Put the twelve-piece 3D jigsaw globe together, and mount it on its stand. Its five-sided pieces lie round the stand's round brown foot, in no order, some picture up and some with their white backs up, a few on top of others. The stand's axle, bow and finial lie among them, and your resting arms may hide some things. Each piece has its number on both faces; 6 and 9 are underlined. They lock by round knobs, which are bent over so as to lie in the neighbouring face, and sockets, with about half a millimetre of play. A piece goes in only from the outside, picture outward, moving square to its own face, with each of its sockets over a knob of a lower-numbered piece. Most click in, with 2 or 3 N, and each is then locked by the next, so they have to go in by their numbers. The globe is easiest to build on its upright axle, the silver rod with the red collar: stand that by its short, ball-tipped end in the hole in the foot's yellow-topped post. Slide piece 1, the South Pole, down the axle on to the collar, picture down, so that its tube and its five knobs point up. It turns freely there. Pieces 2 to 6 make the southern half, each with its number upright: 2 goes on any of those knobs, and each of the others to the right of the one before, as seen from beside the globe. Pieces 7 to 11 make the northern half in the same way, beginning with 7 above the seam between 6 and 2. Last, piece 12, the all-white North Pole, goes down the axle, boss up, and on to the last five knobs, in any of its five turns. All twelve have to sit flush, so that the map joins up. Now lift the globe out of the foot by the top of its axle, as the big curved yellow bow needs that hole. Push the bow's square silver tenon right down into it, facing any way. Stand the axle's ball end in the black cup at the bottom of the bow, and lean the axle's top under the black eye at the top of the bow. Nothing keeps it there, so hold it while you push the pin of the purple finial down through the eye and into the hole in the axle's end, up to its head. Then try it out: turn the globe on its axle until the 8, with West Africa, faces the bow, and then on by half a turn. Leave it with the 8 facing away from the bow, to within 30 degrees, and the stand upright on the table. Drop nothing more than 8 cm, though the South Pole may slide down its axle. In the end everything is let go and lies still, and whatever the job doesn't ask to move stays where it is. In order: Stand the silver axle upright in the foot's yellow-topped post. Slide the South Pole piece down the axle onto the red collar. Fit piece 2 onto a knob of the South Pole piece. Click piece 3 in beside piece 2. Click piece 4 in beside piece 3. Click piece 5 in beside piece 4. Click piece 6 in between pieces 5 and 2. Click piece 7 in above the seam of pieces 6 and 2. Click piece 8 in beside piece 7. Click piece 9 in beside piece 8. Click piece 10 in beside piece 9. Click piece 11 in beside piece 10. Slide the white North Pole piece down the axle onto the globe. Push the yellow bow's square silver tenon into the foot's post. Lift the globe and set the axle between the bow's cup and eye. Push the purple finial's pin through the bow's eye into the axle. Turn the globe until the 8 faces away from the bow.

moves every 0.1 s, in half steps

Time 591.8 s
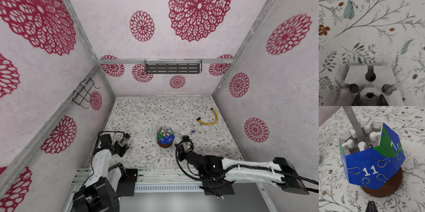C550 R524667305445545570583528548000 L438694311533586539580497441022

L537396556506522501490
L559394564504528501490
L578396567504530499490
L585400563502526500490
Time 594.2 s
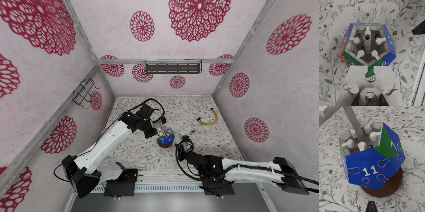C550 R524667305445545570583528548000 L494649317546588512532496405022

L527464515512500488490
L524466518510500488490
L524466518510500488490
L524466518510500488490
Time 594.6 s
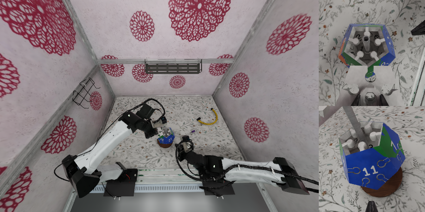C550 R524667305445545570583528548000 L494649317546588511532496405022

L524466518512500488490
L521470514510500490490
L517478513509500492490
L510486510507500493490
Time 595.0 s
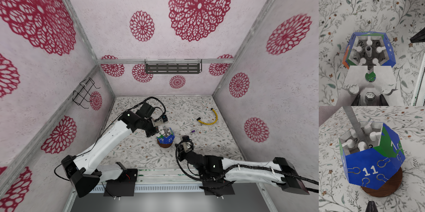C550 R524667305445545570583528548000 L497645319549586515532498405022

L505492507
L503498504
hold
hold
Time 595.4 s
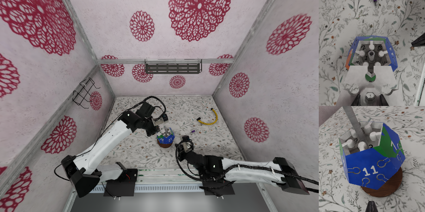C550 R524667305445545570583528548000 L497644320550585517532500405022

L497502496
L497502496
L499502496
L499502494
L499502494
L499502496
L497502496
L497504496
L499502496
L500502498
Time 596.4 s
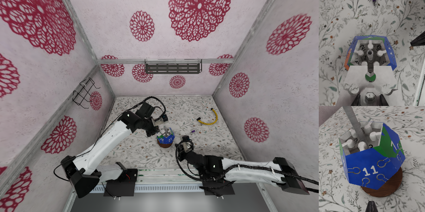C550 R524667305445545570583528548000 L497645319551585516532499405022

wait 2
L507488503
L515474505
L535474514498500502490
L553478521
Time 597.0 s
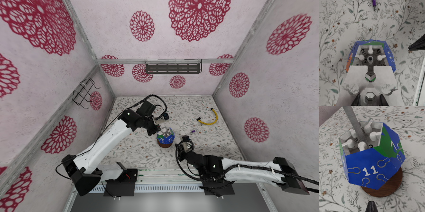C550 R524667305445545570583528548000 L501641320552584516531499405022

L542496517495498505490
L532506518495496507490
L528502519497494505490
L532498520
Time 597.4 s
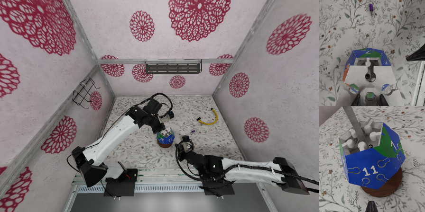C550 R524667305445545570583528548000 L506642322552585513530496405022

L523500516
L515504517503496506490
L512506518505496505490
L512508518505498503490
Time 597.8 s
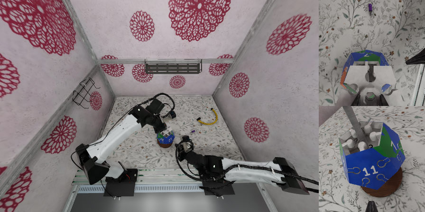C550 R524667305445545570583528548000 L508643322551585512531495405022

L510512519505498503490
L509516517505498503490
L507524515
L505530513
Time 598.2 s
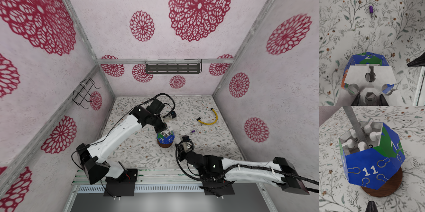C550 R524667305445545570583528548000 L509643323552585513531496405022

L504526511503498506490
L504516511
L504510511
L502510512
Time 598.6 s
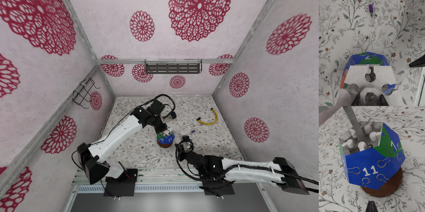C550 R524667305445545570583528548000 L510645323551585513531496405022

L502510510
L501510508
L501510506
L501508504
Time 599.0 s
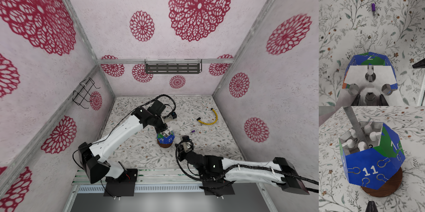C550 R524667305445545570583528548000 L510646324550585514531498405022

L500504502
hold
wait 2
L500502498
L500504498
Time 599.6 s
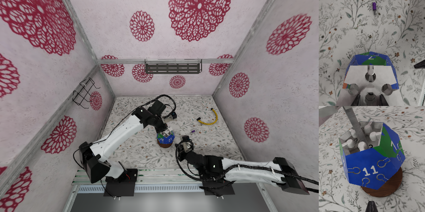C550 R524667305445545570583528548000 L510646324549586515532498405022

L500506498
L500506498
L502506500
L502506500
